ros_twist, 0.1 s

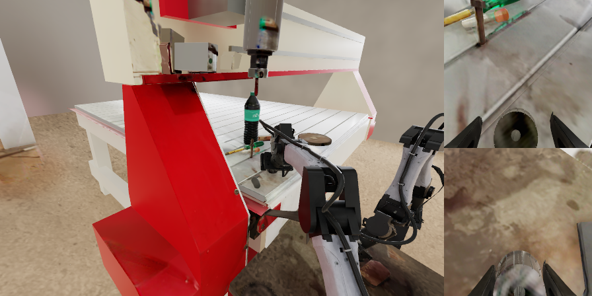R 158 -50 -15, 57 39 -72, 67 -72 15, 48. L 451 -61 227, 54 -58 -61, -73 -68 0, 73. Camera 74 638 605, 64 -68 -37, -73 -69 0

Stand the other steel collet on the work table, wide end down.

right_twist: {linear: {x: 0.000, y: -0.001, z: -0.051}, angular: {x: -0.06, y: 0.00, z: 0.01}}
right_gripper: {position: 0.037}
left_twist: {linear: {x: 0.000, y: 0.000, z: 0.000}, angular: {x: 0.00, y: 0.00, z: 0.00}}
left_gripper: {position: 0.072}
